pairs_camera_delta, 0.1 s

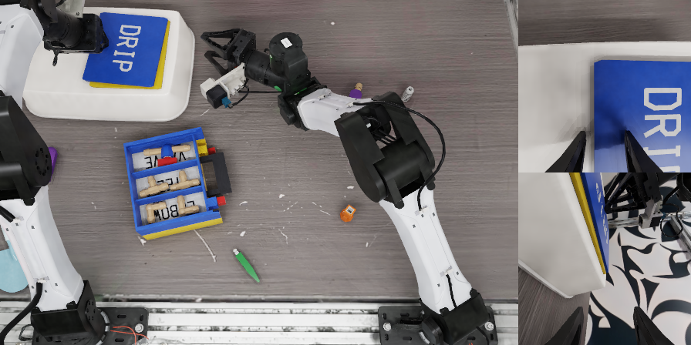R -96 -248 892, -88 -41 23, -3 -46 -89, 48. L -328 -260 899, 14 -8 99, 99 5 -14, 40. Camera 851, -2 -33 -94

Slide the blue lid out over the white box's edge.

R: position x=+4 y=-11 z=+10 rotation rx=+9.3 ry=-2.3 rz=-5.7 grip=-1 | L: position x=+0 y=+3 z=+5 rotation rx=-0.5 ry=-0.1 rz=+0.0 grip=-1
